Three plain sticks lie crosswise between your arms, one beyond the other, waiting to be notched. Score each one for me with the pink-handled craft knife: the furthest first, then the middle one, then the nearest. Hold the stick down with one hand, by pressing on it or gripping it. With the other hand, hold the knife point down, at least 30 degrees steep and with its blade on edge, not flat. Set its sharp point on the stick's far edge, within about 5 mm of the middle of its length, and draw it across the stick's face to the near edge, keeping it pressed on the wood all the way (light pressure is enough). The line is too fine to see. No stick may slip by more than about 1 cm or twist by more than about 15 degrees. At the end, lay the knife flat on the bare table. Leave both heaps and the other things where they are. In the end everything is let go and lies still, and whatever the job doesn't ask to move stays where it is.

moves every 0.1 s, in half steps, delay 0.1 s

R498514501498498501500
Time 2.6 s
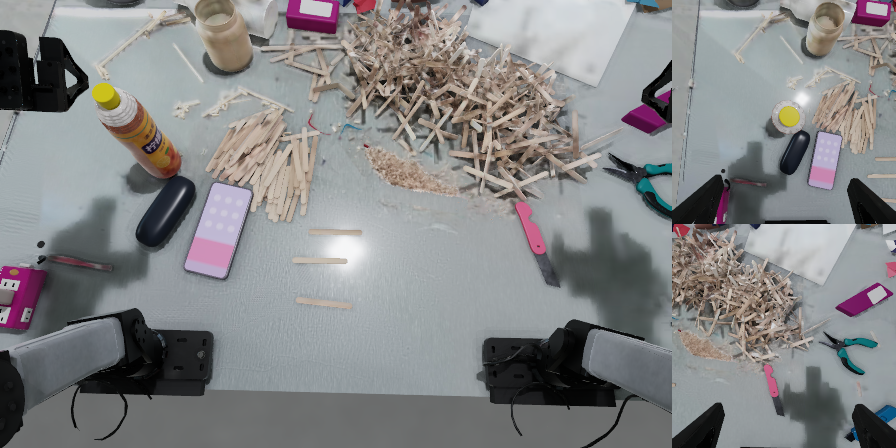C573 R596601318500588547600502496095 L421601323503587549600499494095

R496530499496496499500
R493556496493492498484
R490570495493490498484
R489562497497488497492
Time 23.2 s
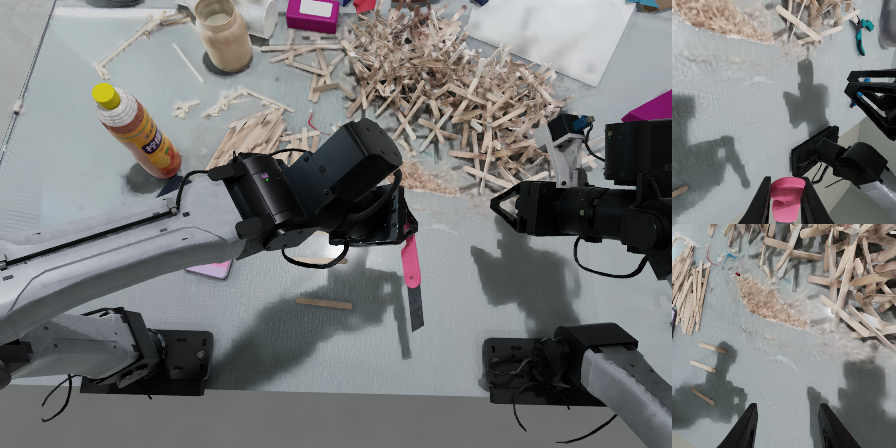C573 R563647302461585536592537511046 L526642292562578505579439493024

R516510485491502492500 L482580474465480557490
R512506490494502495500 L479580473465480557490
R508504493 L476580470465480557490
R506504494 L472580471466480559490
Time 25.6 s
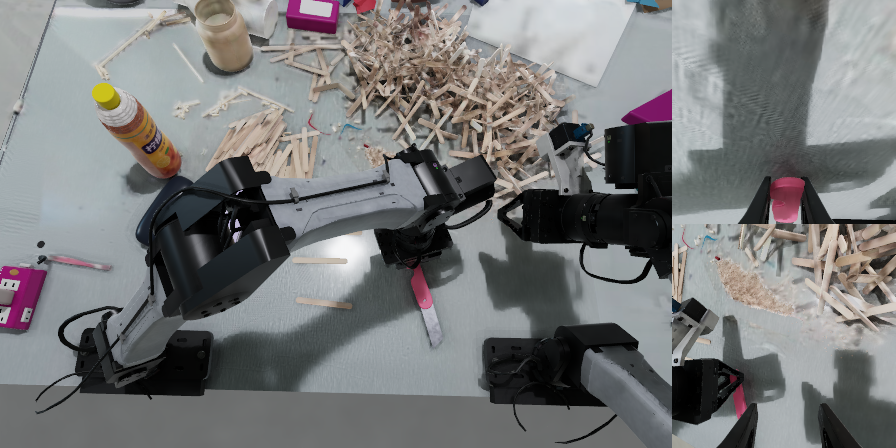C573 R565648300465588533594534509046 L532677288512598482596493526024

L463520474488500516490
L463518476488500516490
L469514480491500513490
L479508487495500510490
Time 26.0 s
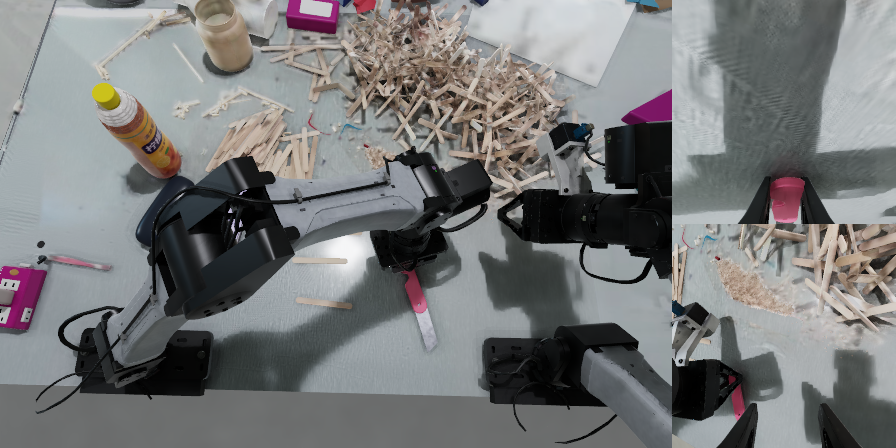C573 R565648300465588533594534509046 L530678287509597479596497526024

L483508491496500507490
L483508491496500507490
L488508493498500507490
L488508495
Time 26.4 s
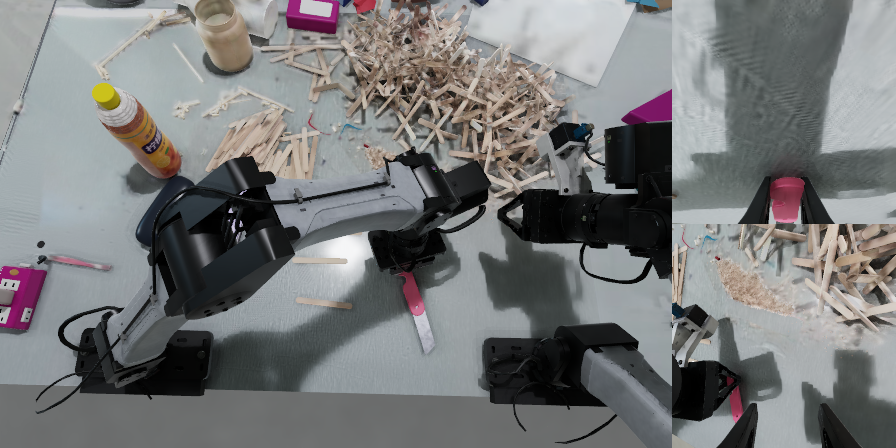C573 R565648300465588533594534509046 L529678286507597477597499526023

L491508497
L491508499
L493508498
L493508498499500504524
L493506498499500502524
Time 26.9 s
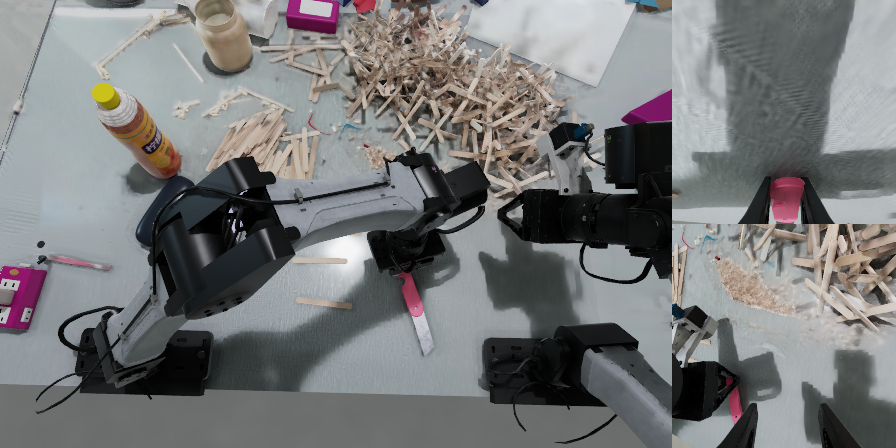C573 R565648300465588533594534509046 L528678285506597476597500526026

L496506499499500502520
L506508505
L506508505
L506508505
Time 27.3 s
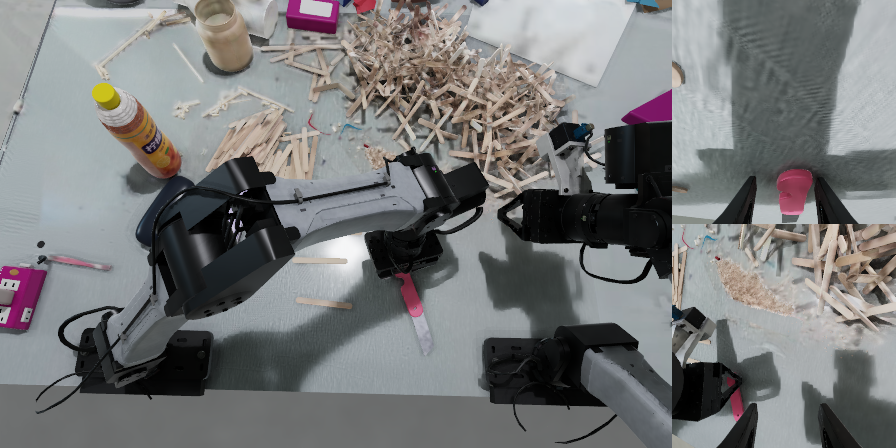C573 R565648300465588533594534509046 L527678284505597475596502526046

L506500505
L506492505
R498500499 L500472506
R497502497498498499500 L494454508
R486508490492496494500 L468444518506502498489
R478514482487494491500 L451434530509504495489
R477514480484494490500 L457434532510504491494
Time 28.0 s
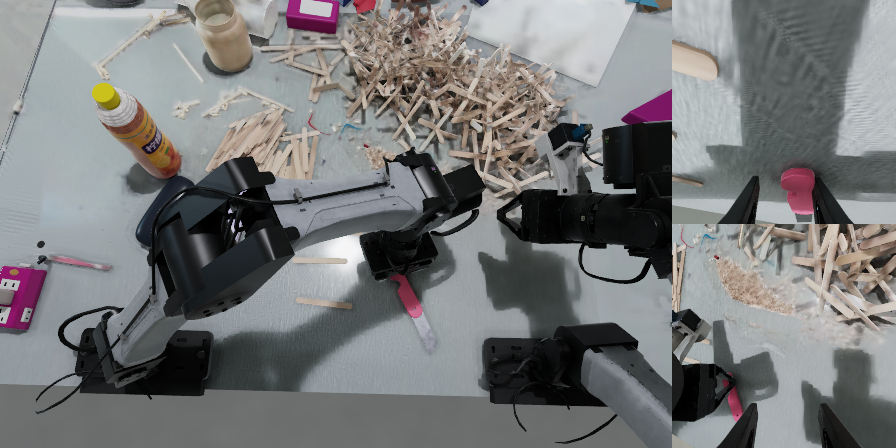C573 R563649299465589530594533510046 L521677283499596473596508525035

R475516474481496487500 L451432546513504488487
R470520469478496482500 L451438551515506487487
R465518467475494480500 L439444548513508488493
R465518467473494479500 L436444551515510487487
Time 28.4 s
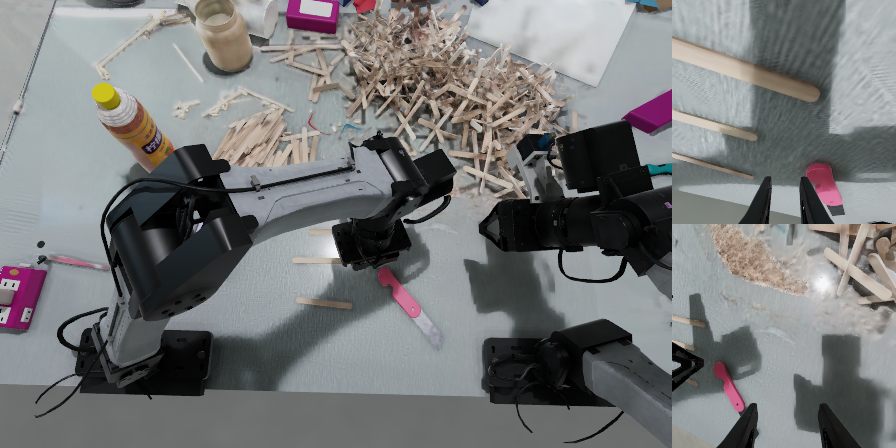C573 R557653294470594518595528514046 L510672286497596473596510525023

R467518466472496477500 L434444551515510487487
R464520463474496477500 L436444551517512488493
R462522459472496475500 L434450551517512488495
R459524456471496473500 L432454550517512488495
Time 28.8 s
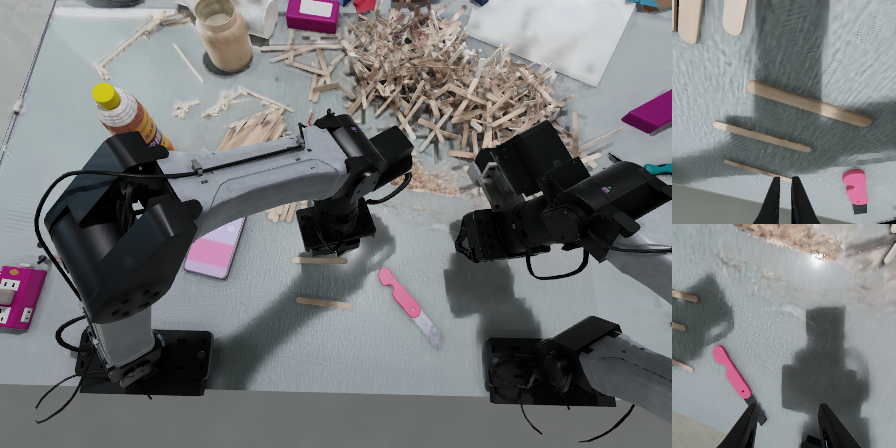C573 R549657289478598503596521517046 L497668291497597475597509523006

R468518464474496477500 L443460545515510489500
R462520459472494475500 L455468543516510491496
R462520457471494473500 L468476539516510491500
R467518460473494475500 L479480534514510490500
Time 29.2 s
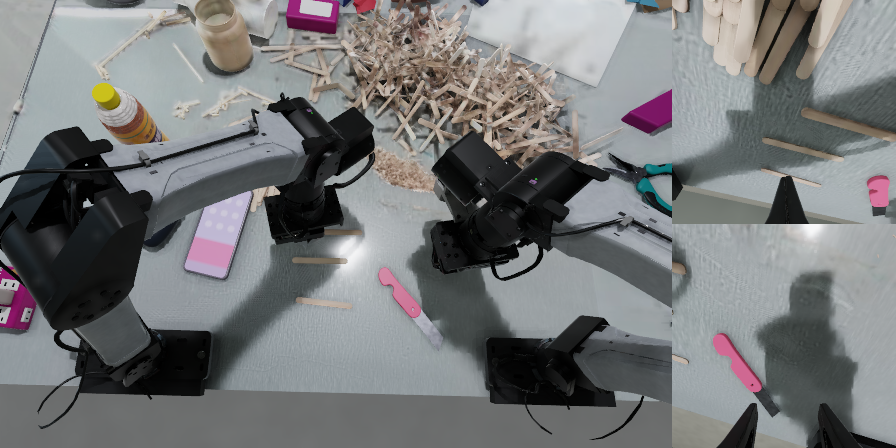C573 R541661284489599489597513520046 L487667294496597476597509521000

R474516462477496478500 L490476530515508489500
R483510463477496480500 L503472530517506487500
R483508465478496482500 L509472531517504487500
R486506467480496483500 L511472530517504487500
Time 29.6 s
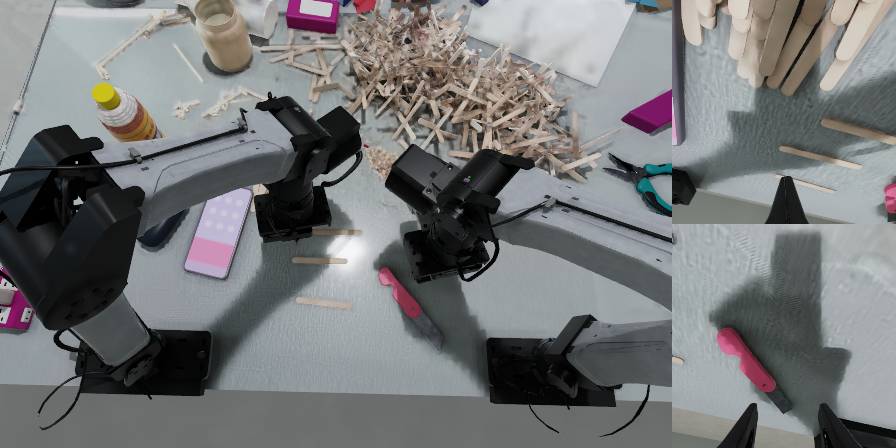C573 R536665280498598479597506522046 L484668294495597475598510519000

R490504467483496484500 L511474530515502487500
R495500470483496486500 L511474530515502487500
R496500472483496486500 L511474530515502487500
R498500471483496486500 L513476528515502489500
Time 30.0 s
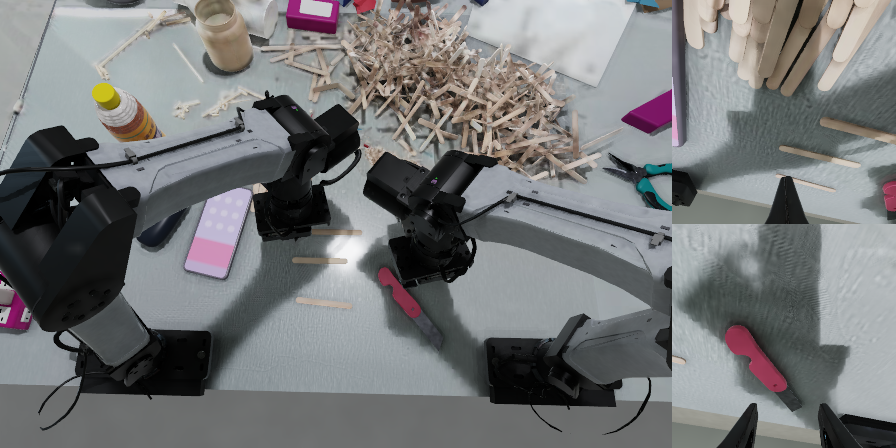C573 R533666278502597475597504524046 L484666296497597478598508519000

R498502471483496486500 L512484519510502493500
R500500473485496486500 L510492512507500496500
R505498475488498487500 L507496508
R506494477490498488500 L506496506
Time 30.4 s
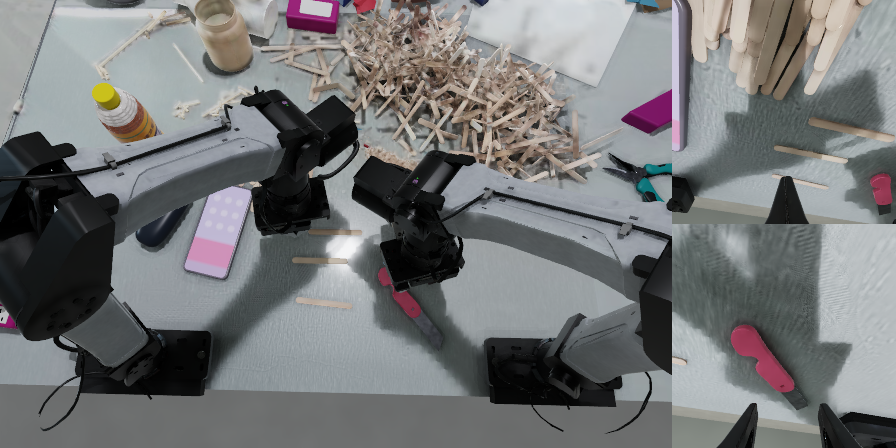C573 R531668277505596471597503525046 L485665298499598482598504518000

R510494478491498490500 L505496503
R511494480491498490500 L502498501
R511494482491498490500
R511494482491498490500
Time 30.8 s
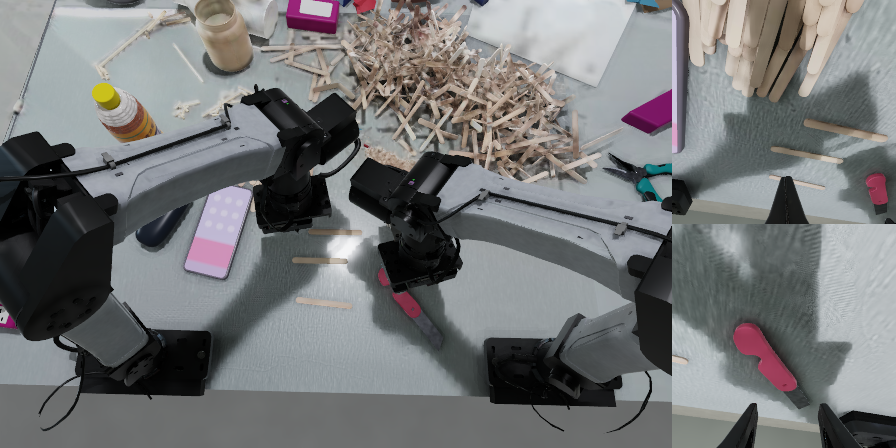C573 R531667276506595470597502525046 L486664298500598483598503518000

R510496484493500492500
R507496489494500494500
R505498494
hold
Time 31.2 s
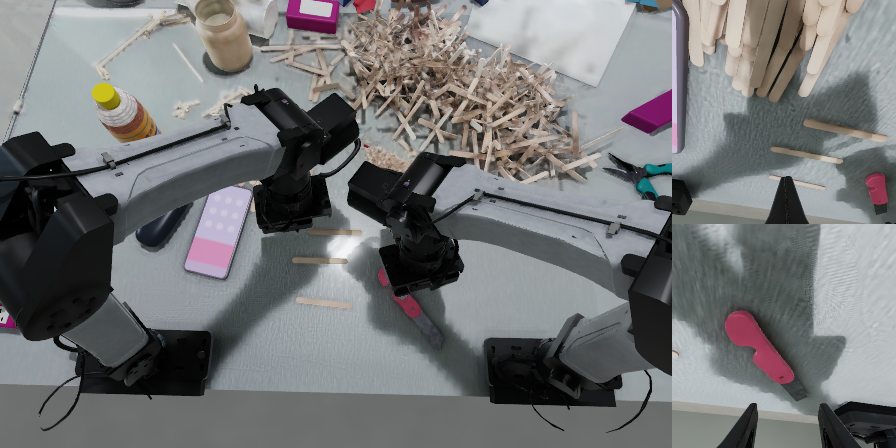C573 R532667275509594467597500525046 L486664298500598483598503518000

hold
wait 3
R498502501502494501500
R498502499502488501500
R494504495502474501500
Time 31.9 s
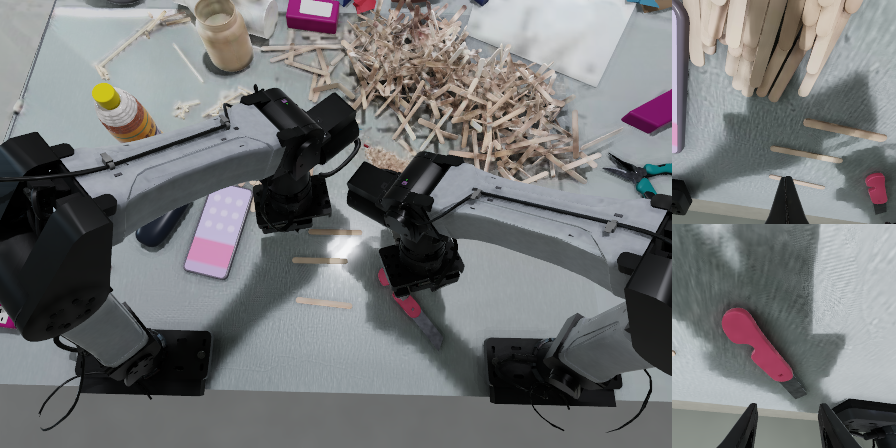C573 R532667274510594467596499526046 L486664298500599483598503519000

R492504494502460501500
R490506495502450499500
R493506496502444499500
R498506499502450499500
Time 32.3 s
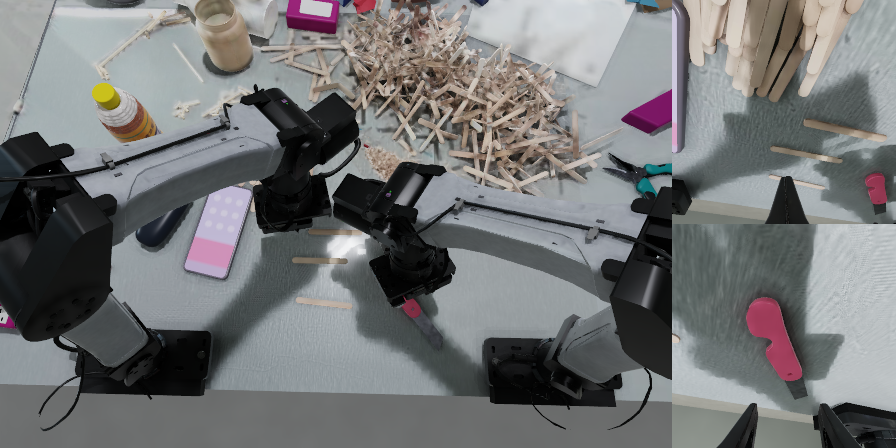C573 R529667272514594468591501542046 L486664298500599483598503519000

R502504499502456499500
R505502503502468499500
R506502505502478499500
R506500506501488498500
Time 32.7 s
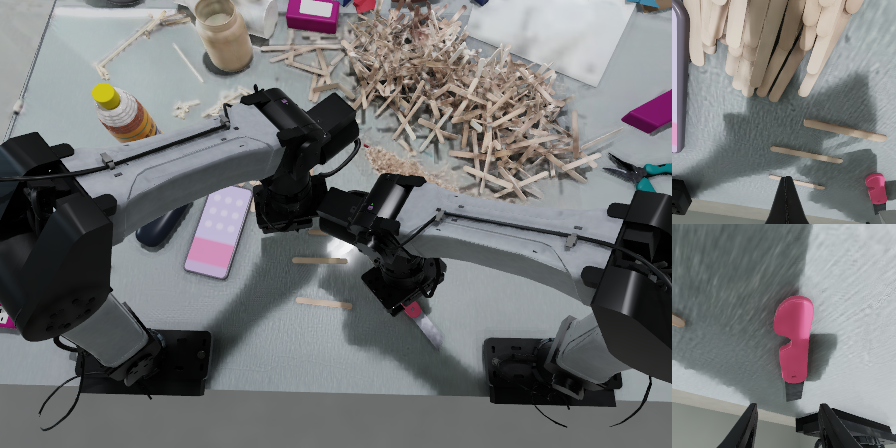C573 R528668271519594471581501559046 L486664298500599483598503519000

R506500505501492498500
R506500505503494497500
R506502505504494499500
R505502503
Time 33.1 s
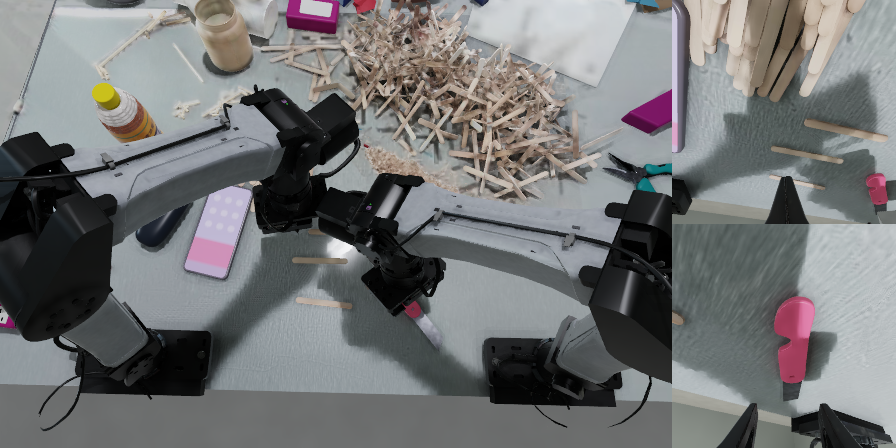C573 R529668271521594472579501561046 L486664298500598483598503519000

R503500503
hold
hold
hold
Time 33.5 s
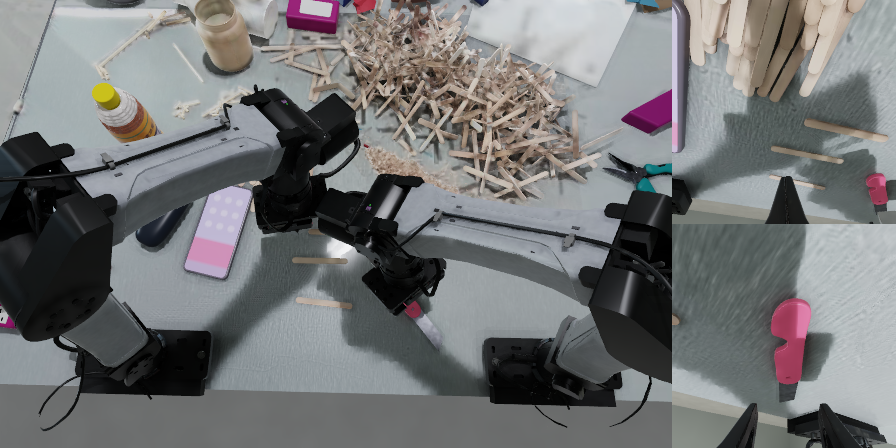C573 R529668272521594473578500562046 L486664298500598483598503519000

hold
L488498508
L477498513
R501510498 L459496523
R502518499 L451494525
R502522499 L455494522
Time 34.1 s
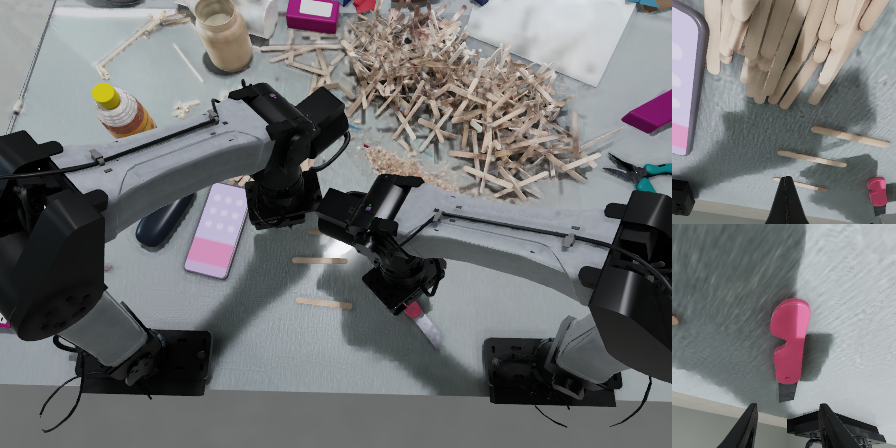C573 R529668272522594473578500562046 L482664301501598483598503521000

R498532501500498500500 L466496512498508501500
R495536504 L476498505499508502500
R497540503 L484500501497508503500
R497532503 L487500500497506503500
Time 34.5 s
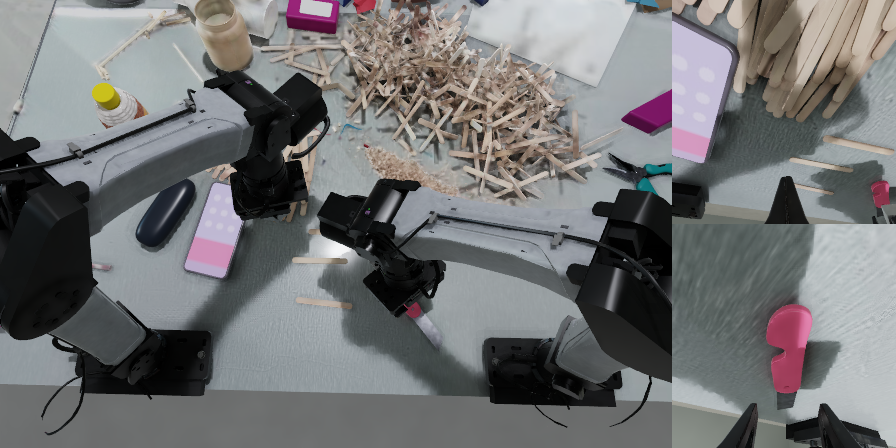C573 R530672272523594473578499562046 L478663303502599483598502520000

R497528503 L487498500
R495528504 L489498499
R497530503 L492500500
R498526501 L494500500
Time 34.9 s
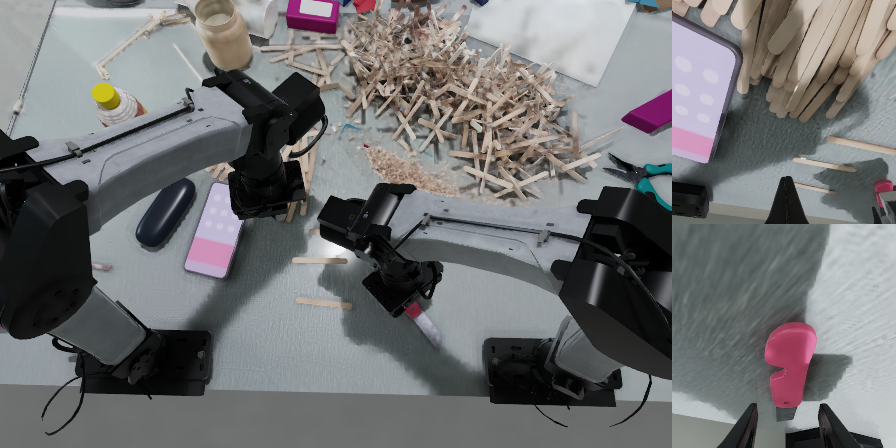C573 R530675272522594473578499563046 L477663303501598483598502520000

R496524501 L494500500
R497522503 L494500500
R498520501 L496500501
R500516500
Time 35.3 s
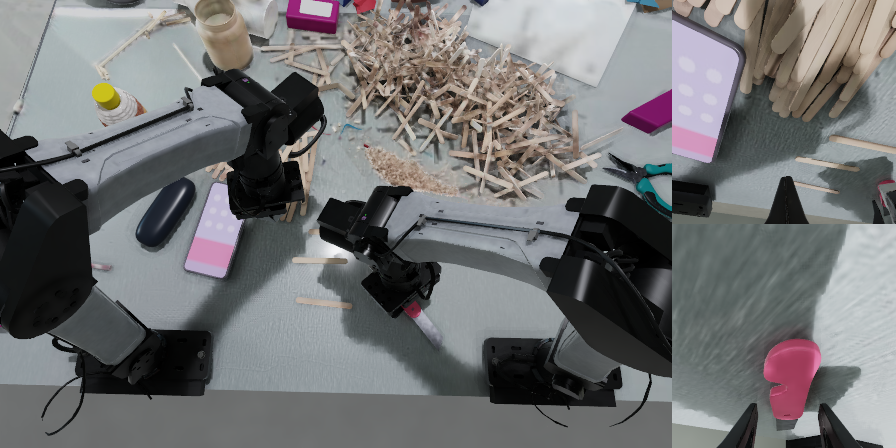C573 R529677272522594473578500563046 L476663303500598482598503519000

R500512500
R500512500
R500512500
R500512500
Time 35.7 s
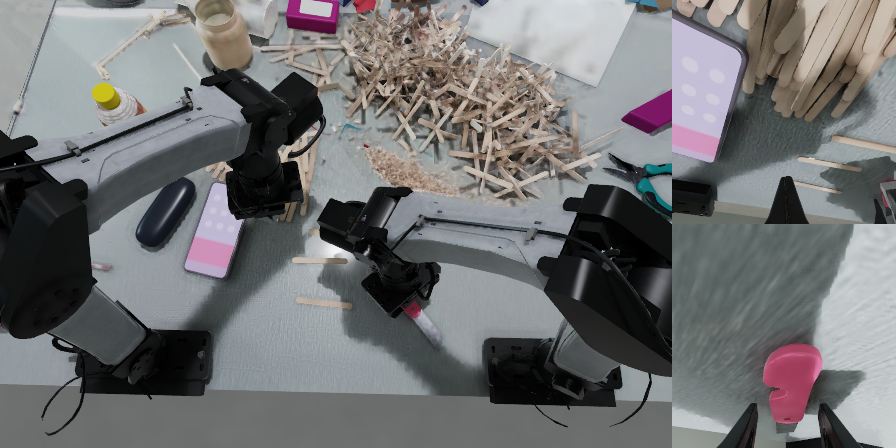C573 R529677272522594474578500563046 L476663303500598482598503518000

R500510500
R500508500
R500508500
R500508500
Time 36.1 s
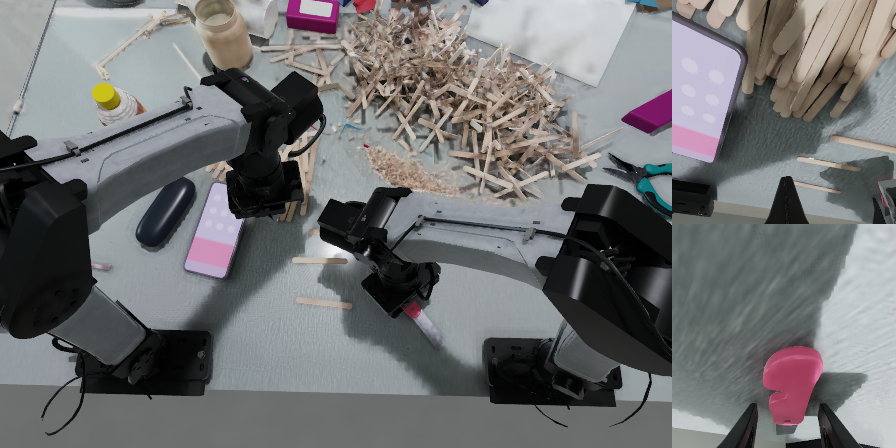C573 R529677272522594473578500563046 L476663303500598482598503518000

R500508500
R500508500
R500508500500500500460
R500508500500500500460
R500508500500500500475
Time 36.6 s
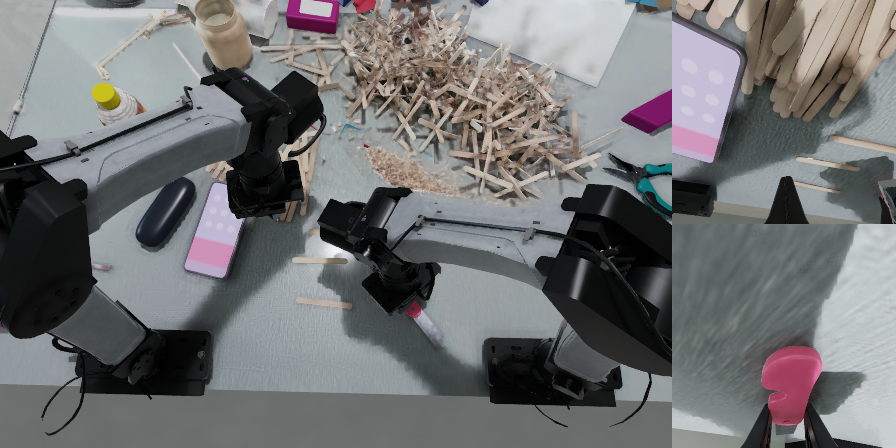C573 R530677272522594474578499563024 L476663303500598482598503518000

R498508501499500502478
R498508499499500502478
R498508499499500502478
R498500501
R498492501
R498474499501498504490
R496454499504496505490
R492436500512490511490
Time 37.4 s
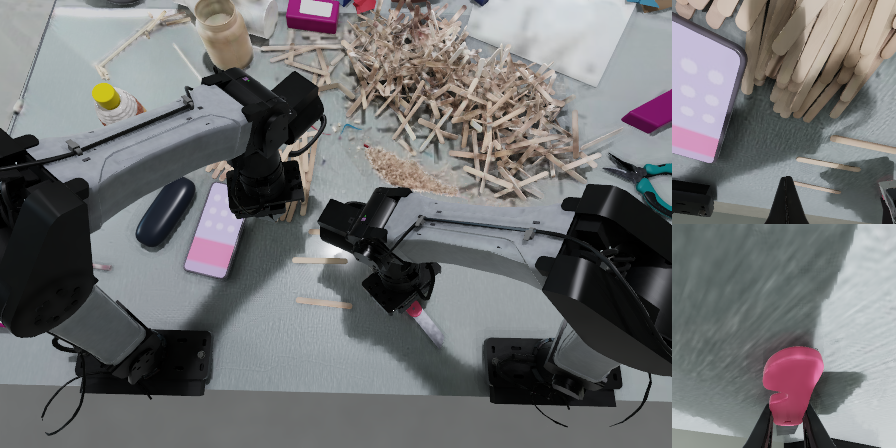C573 R530677272523594474577499564023 L476663303500598482598503518000

R485420500518484518490
R480418504528476523490
R478424505530472524490
R479434506535470525490
